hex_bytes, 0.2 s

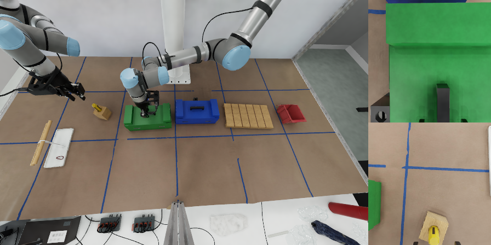R -521 551 379, 2 100 -5, -99 2 -10, 48. L -198 687 379, 0 100 0, 10 0 -100, 46. Camera 807, 5 91 42, 100 -5 0

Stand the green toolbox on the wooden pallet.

8008008008008008007328008027F780080080078C
